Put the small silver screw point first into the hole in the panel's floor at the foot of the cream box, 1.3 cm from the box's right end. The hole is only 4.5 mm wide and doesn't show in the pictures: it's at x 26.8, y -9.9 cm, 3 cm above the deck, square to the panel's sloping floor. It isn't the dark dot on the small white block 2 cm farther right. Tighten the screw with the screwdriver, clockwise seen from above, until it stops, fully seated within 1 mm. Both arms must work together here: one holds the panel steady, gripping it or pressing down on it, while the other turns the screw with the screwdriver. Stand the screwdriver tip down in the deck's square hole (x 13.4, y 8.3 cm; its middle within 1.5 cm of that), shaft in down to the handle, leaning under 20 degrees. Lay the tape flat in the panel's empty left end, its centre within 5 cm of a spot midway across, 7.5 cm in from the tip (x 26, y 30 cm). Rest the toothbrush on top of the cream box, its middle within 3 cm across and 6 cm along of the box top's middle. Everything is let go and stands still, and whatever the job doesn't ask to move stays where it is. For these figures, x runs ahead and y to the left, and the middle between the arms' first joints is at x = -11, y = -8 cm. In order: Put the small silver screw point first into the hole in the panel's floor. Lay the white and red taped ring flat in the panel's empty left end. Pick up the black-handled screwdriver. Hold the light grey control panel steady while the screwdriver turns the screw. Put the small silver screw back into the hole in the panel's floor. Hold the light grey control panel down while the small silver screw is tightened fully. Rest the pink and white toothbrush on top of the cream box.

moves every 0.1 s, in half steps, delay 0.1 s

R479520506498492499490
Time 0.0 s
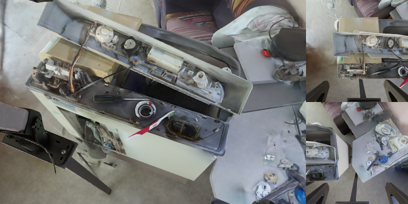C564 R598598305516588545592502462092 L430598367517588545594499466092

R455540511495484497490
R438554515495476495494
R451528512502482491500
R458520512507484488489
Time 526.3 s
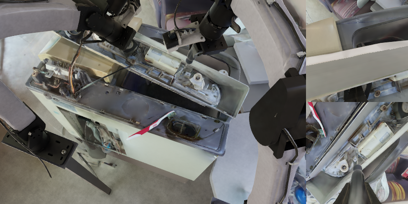C564 R528633351477597513470481593023 L479651377530585542582499442000

R499494498 L490522493494498508500
R499496496 L490520493494498508500
R499496498 L492520492494498508500
R499496498 L490520493494498508500
R499496498 L490520493494498508500
R501496498 L490522493494498508500
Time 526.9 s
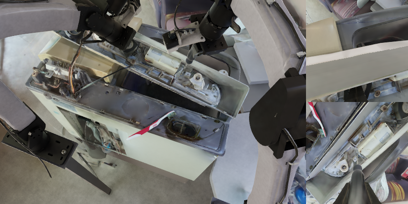C564 R528633351477597513469481593023 L479651377530585542582499442000

R499496498 L490522493494498508500
R499496498 L490520493494498508500
R499496498 L490522493494498508500
R499496498 L490522493494498508500
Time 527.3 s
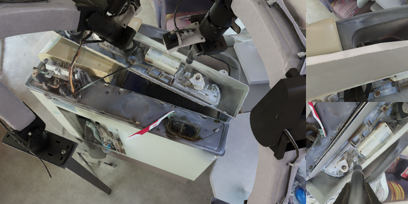C564 R528633351477597513469480593023 L479651377530585542582499442000

R499500498498500499490 L490520493494498508500
R500504500 L490522493494498508500
R500506500496502499490 L490522493494498508500
R500510500496504499490 L490522493494498508500
R500512500494510500490 L490520493494498508500
R500514500492516500490 L490520493494498508500
R499514498490518501490 L490520493494498508500
R501516498490520501490 L490522493494498508500
R501516498490516501490 L492520492494498508500
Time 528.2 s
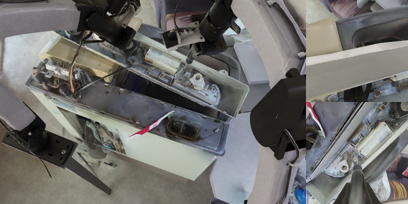C564 R528633351477596513474481594023 L479651377530585542582499442000

R501516498492512500490 L490520493494498508500
R501516496491508498490 L490520493494498508500
R501516496491506498490 L490522493494498508500
R501516496491506498490 L490520493494498508500
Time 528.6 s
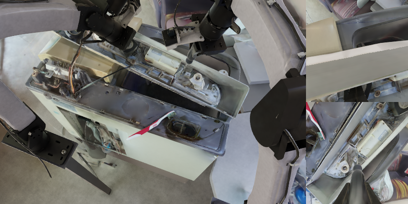C564 R528633351477596513477481596023 L479651377530585542582499442000

R501514498494504500490 L490520493494498508500
R500514500494502500490 L492520492494498508500
R500514500 L490522493494498508500
R500514500 L490522493494498508500
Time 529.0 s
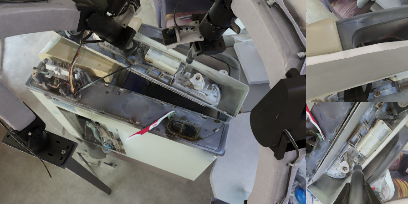C564 R528633352477596514479482596023 L479651377530585542582499442000

R499512498 L490520493494498508500
R499512498 L490520493494498508500
R499512498 L490520493494498508500
R499512498 L490522493494498508500
R499512498 L490520493494498508500
R499514498 L490520493494498508500
R499510498499490498490 L490522493494498508500
R499506498503480497490 L490520493494498508500
R499500498505478496490 L492520492494498508500
R499494498505480496490 L492522492494498508500
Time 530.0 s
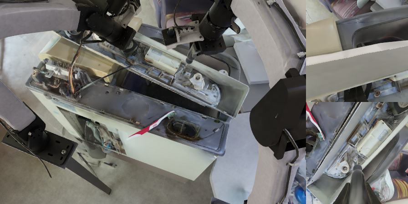C564 R528633352477596513478482596023 L479651377530585542582499442000

R500494500507476496490 L490520493494498508500
R500494500507472496490 L492520492494498508500
R500494500507476496490 L490520493494498508500
R500494500505482496490 L490520493494498508500
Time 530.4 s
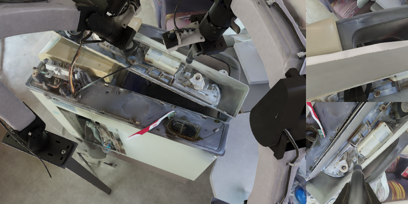C564 R528633351477596513470480593023 L479651377530585542582499442000

R500492500504488499490 L490522493494498508500
R500492500504490499490 L490520493494498508500
R500492500504492499490 L490522493494498508500
R500494500504492499490 L490522493494498508500
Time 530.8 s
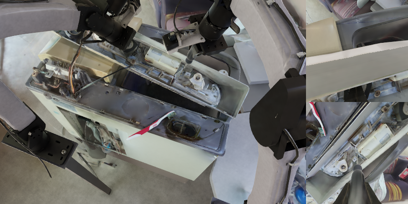C564 R527633351477597513467480592023 L479651377530585542582499442000

R500494500504494499490 L490520493494498508500
R500494500 L490520493494498508500
R501494502 L490520493494498508500
R501494502 L490520493494498508500
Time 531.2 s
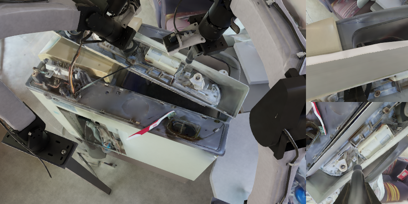C564 R527633351478597513464479591023 L479651377530585542582499442000

R501494502 L490520493494498508500
R501494502 L492522492494498508500
R501494502 L490522493494498508500
R501494502501506502490 L490520493494498508500
R501494502499512502490 L492520492494498508500
R501494502499512502490 L492520492494498508500
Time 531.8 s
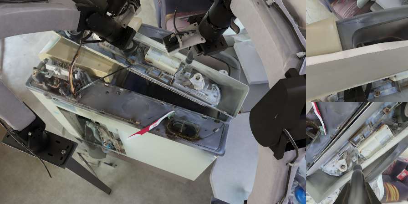C564 R527633351478597513463479591023 L479651377530585542582499442000

R501494502499512502490 L490520493494498508500
R501498502499510502490 L490522493494498508500
R501502502498508501490 L490520493494498508500
R501506502496506501490 L490522493494498508500
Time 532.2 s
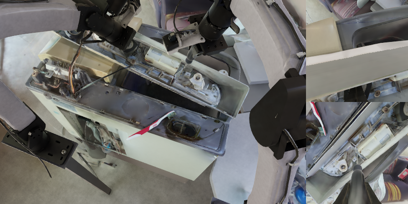C564 R527633351478597513465479592023 L479651377530585542582499442000

R501510502496506501490 L490520493494498508500
R501512502494506502490 L490522493494498508500
R500514500494506500490 L492520492494498508500
R502514499494506500490 L490520493494498508500
R500514500494506500490 L490522493494498508500
R502514499494506500490 L490522493494498508500
R502514499494506500490 L490520493494498508500
R500514500494506500490 L490520493494498508500
R500514500494504500490 L490522493494498508500
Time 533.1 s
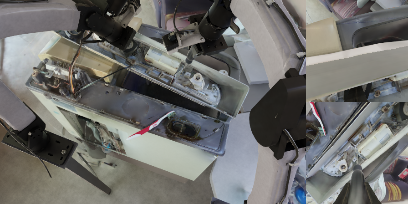C564 R527633351478597513466480592023 L479651377530585542582499442000

R502514499494504500490 L490520493494498508500
R502514499 L492520492494498508500
R502514499 L490520493494498508500
R501514498 L490520493494498508500
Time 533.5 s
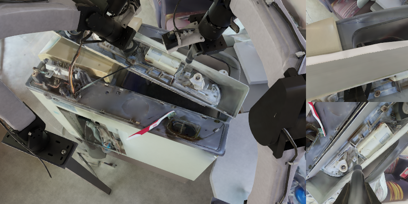C564 R527633352478597513468480593023 L479651377530585542582499442000

R501514498 L490522493494498508500
R501514498 L490520493494498508500
R501514498 L490520493494498508500
R501508498498500501490 L490522493494498508500
R501502498 L490522493494498508500
R502496499501502502490 L490520493494498508500
R504492499502504501490 L490522493494498508500
R504492499501506502490 L490522493494498508500
R506492498501510502490 L490522493494498508500
R504492499501508502490 L490522493494498508500
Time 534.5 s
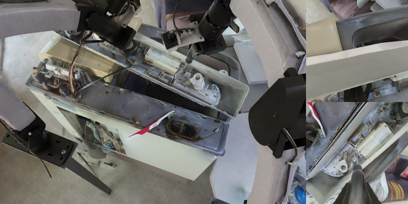C564 R527633352478597513470480593023 L479651377530585542582499442000

R506492498 L490522493494498508500
R506492498 L490520493494498508500
R506492498 L490522493494498508500
R506492498 L492520492494498508500
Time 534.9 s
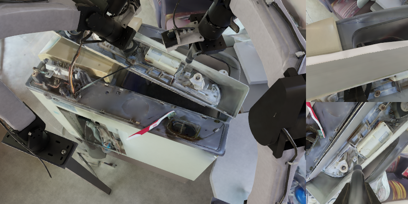C564 R527633352478597513472481594023 L479651377530585542582499442000

R506494498 L490522493494498508500
R504494499 L490520493494498508500
R501494498 L490522493494498508500
R501494498 L490522493494498508500
R501494498 L490520493494498508500
R501494498 L490520493494498508500
R501494498 L490522493494498508500
R501494498 L492522492494498508500
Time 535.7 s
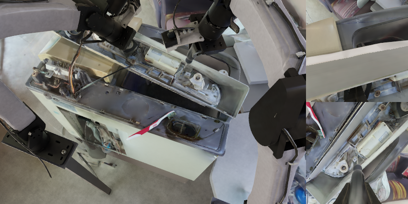C564 R527633352478597513472481594023 L479651377530585542582499442000

R501494498 L490520493494498508500
R501494498 L490522493494498508500
R499494498 L490522493494498508500
R499494498 L490522493494498508500
R502494499501504502490 L490520493494498508500
R502494499499508502490 L490522493494498508500
R502492499499512502490 L490522493494498508500
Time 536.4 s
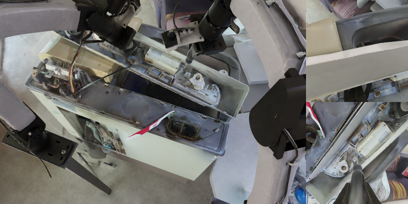C564 R527633352478597513473480594023 L479651377530585542582499442000

R502492499499514502490 L490522493494498508500
R502492499499510502490 L490522493494498508500
R502494499499506502490 L490520493494498508500
R502492499 L490522493494498508500
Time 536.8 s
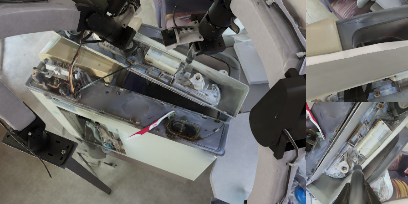C564 R527633352478596514477481596023 L479651377530585542582499442000

R501494498 L492520492494498508500
R501494498 L490522493494498508500
R501494498 L490520493494498508500
R501494498 L490522493494498508500
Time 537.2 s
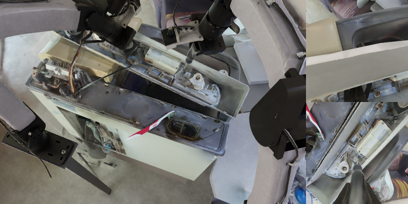C564 R527633352477596514478481596023 L479651377530585542582499442000

R501494498 L490522493494498508500
R501494498 L490520493494498508500
R501494498 L490520493494498508500
R499494498 L490520493494498508500
R499494498 L490522493494498508500
R499494498 L490522493494498508500
R499494498500504500490 L490522493494498508500
R500494500500508500490 L490522493494498508500
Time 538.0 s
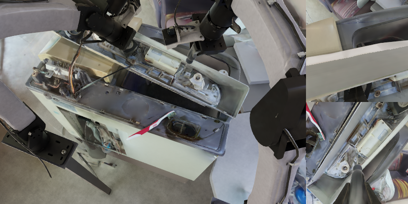C564 R528632351477596513479482596023 L479651377530585542582499442000

R499494502501508502490 L492522492494498508500
R498494507502506501490 L490520493494498508500
R496498509 L490522493494498508500
R497502513 L490520493494498508500
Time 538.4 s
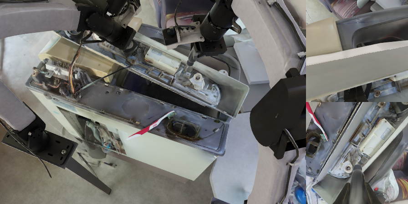C564 R528633350478597511482485597023 L479651377530585542582499442000

R496506514504500501490 L490522493494498508500
R496510514502500499490 L490520493494498508500
R496514514 L490522493494498508500
R496516514 L490520493494498508500
R496516514 L492520492494498508500
R496516514 L490522493494498508500
R496516514 L490520493494498508500
R496516514 L490522493494498508500
R496516514 L490522493494498508500
R496516514 L490522493494498508500
R497516513 L490520493494498508500
R497514511 L490522493494498508500
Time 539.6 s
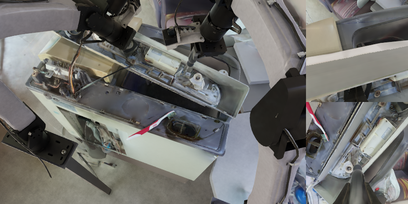C564 R528633350478597510483486597023 L479651377530585542582499442000

R497512511 L490520493494498508500
R496512509 L490522493494498508500
R497512511 L490520493494498508500
R499512511 L490520493494498508500
R499512511 L490520493494498508500
R499512511 L490522493494498508500
R498512509 L490520493494498508500
R499512511 L490520493494498508500
R499512511 L490520493494498508500
R499512511 L490520493494498508500
R499508511 L492520492494498508500
R499504511 L490520493494498508500
R499500511 L490522493494498508500
R499498513504500501490 L492520492494498508500
R497496513 L490520493494498508500
R497494513 L490520493494498508500
R496492516506500500490 L492522492494498508500
R497490518506500500490 L490522493494498508500
R497490518506500500490 L490520493494498508500
R497488519509500502490 L490520493494498508500
R498486515506500500490 L490522493494498508500
R499486511 L490522493494498508500
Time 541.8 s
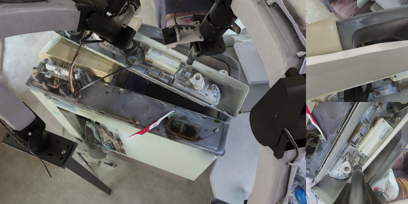C564 R528633351477597512483484597023 L479651377530585542582499442000

R499486511 L490520493494498508500
R501488510 L490520493494498508500
R499490511 L490522493494498508500
R499490511 L492522492494498508500
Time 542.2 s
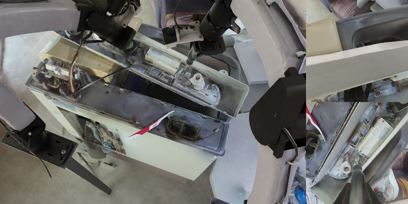C564 R528633351477597512483484597023 L479651377530585542582499442000

R499492513 L490520493494498508500
R499494513 L490520493494498508500
R499494513 L490522493494498508500
R497494513 L490520493494498508500
R499494513 L490520493494498508500
R499494513 L492520492494498508500
R499494513 L490520493494498508500
R497494511 L490522493494498508500
R499494511 L492522492494498508500
R499494511 L490520493494498508500
R501494510 L490522493494498508500
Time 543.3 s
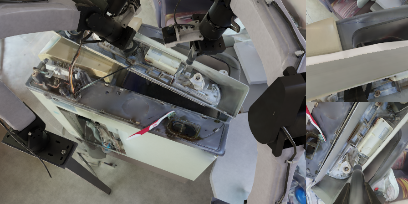C564 R528633352477597511483485597023 L479651377530585542582499442000

R498494509 L490520493494498508500
R498494509 L490522493494498508500
R498494509 L490522493494498508500
R500494508 L490522493494498508500
R500494508 L490520493494498508500
R500494508 L490520493494498508500
R500494508 L490522493494498508500
R500496508 L490522493494498508500
R500496508 L490520493494498508500
R498496509 L492520492494498508500
R498494507 L490520493494498508500
R500492506 L490520493494498508500
R500490506 L490522493494498508500
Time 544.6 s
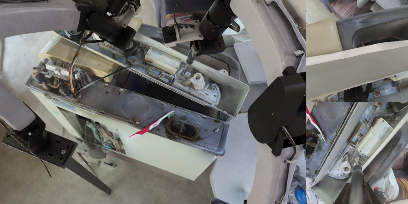C564 R528633352478597512483484597023 L479651377530585542582499442000

R499490504 L490522493492498508500
R497490503 L489520491492498508500
R498490499503500503490 L489520489492498508500
R498494492501498502490 L489520489492500508500
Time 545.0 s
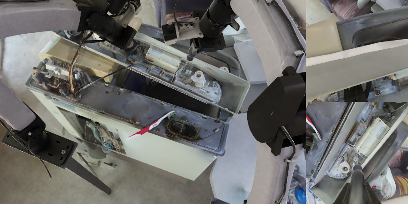C564 R528631356478596518483478596023 L480651378530585543582500442000

R504506462485496500490 L489520489492500508500
R503506460485492498490 L490520488491500507500
R504506462487492497490 L490520488491500507500
R501506460487486497490 L490520488491500507500
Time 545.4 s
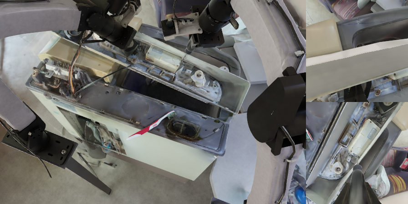C564 R527631358477595521483475595023 L480651378530585543582500443000

R502506462489482497490 L489520489491500507500
R504506462490480494490 L489520489491500507500
R502506462490478494490 L489520489491500507500
R502506462489482497490 L488520487492500508500
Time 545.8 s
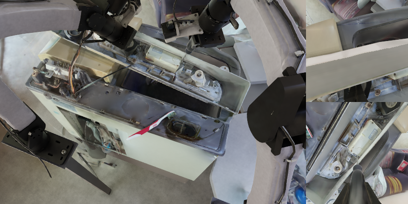C564 R527631358477595521477474594023 L480651378530585543582500443000

R504506462487488497490 L488520487492500508500
R504506462487492499490 L488520487491500507500
R502506462485494500490 L489520489491500507500
R502506462485494500490 L490520488491500507500
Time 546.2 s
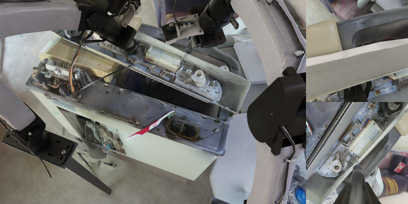C564 R527631358477595521472473592023 L480651378530585543582500443000

R501506460485494500490 L488520487492500508500
R502506462485496500490 L488520487491500507500
R502506462485498500490 L488520487491500507500
R502504462485498500490 L490518488491500507500
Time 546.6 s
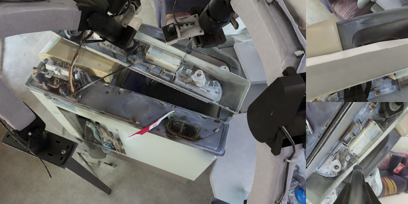C564 R527631358477595521470473592023 L480651378530585543582500443000

R500502465486500502490 L488520487491500507500
R500496471490500501490 L488520487491500507500
R501496475490500501490 L489520489491500507500
R502494479494500500490 L488520487491500507500
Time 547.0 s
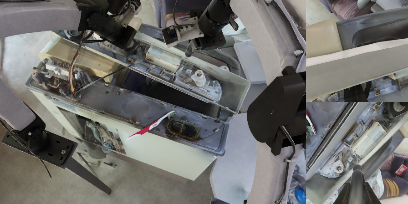C564 R527632356477596518470476592023 L480651378530585543582500443000

R502492485 L488520487492500508500
R500492492 L488520487492500508500
R499494498 L488520487491500507500
L490518488491500507500
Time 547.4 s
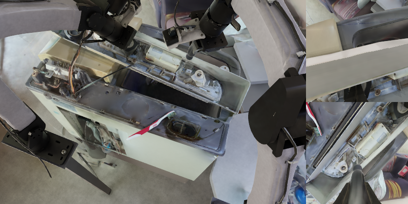C564 R528631354477596516470478593023 L480651378530585543582500443000

L490520488491500507500
R501504502 L488520487491500507500
R501504502 L490518488491500507500
R501504502 L490520486491500507500
L490518488491500507500
R499502504 L489520489491500507500
L490518488491500507500
L490518488491500507500
L489518489491500507500
R501502504 L490518488491500507500
R501502504 L490518488493500506500
R501504504 L490518488493500506500
R502504506 L490520488491500507500
R502504506498502501490 L488520487491500507500
R501506504 L488520487491500507500
R502506506 L488520487491500507500
R502506506 L488520487491500507500
R502508506 L488520487491500507500
R502508506 L488520487491500507500
R502508506 L488520487491500507500
R502508506 L488520487491500507500
R502508506 L488520487491500507500
R502508506 L488520487491500507500
R502508506 L488520487491500507500
R502508506 L488520487491500507500
R502508506 L488520487491500507500
R499506504 L488520487491500507500
R499502504 L488520487491500507500
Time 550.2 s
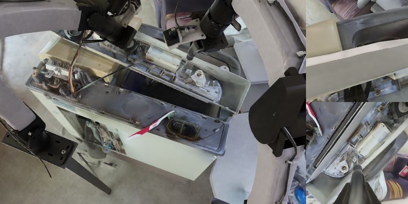C564 R528632354477596515470479593023 L480651378530585543582500443000

R499496502 L488520487491500507500
R499496502 L488520487491500507500
L488520487491500507500
L488520487492500508500
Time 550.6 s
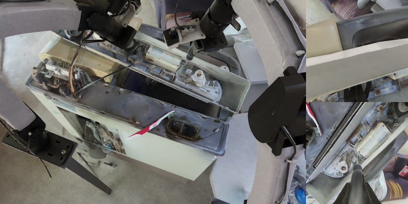C564 R528632354477596515470478593023 L480651378530585543582500443000

L488520487491500507500
L488520487491500507500
R500502500498504501490 L488520487491500507500
R502502499498508501490 L488520487491500507500
R502502499496512501490 L488520487491500507500
R502502499496514501490 L488520487491500507500
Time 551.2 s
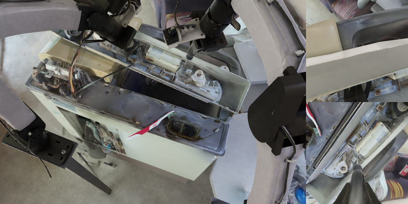C564 R528632354477596515472479594023 L480651378530585543582500443000

R504502499496510501490 L488520487491500507500
R502502499498506501490 L488520487491500507500
L488520487491500507500
L488520487491500507500
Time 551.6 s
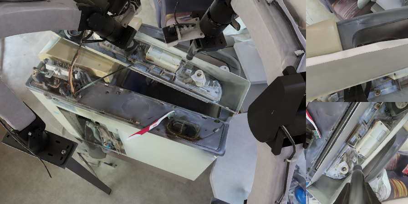C564 R528632354477596515476480595023 L480651378530585543582500443000

L488520487491500507500
L488520487491500507500
L488520487491500507500
L488520487491500507500
L488520487491500507500
L488520487491500507500
L488520487491500507500
L488520487491500507500
L488520487491500507500
R501502498498504501490 L488520487491500507500
R502502499498508501490 L488520487491500507500
R502502499496512501490 L488520487491500507500
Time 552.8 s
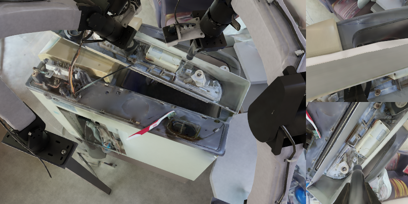C564 R528632354477596515478480595023 L480651378530585543582500443000

R502502499496514501490 L488520487491500507500
R501502498496510501490 L488520487491500507500
R501502498498506501490 L488520487491500507500
R501502498 L488520487491500507500
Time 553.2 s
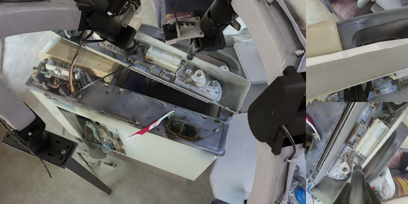C564 R528632354477596515482481597023 L480651378530585543582500443000

R501502498 L488520487491500507500
R501504498 L488520487491500507500
R501504498 L488520487491500507500
L488520487491500507500
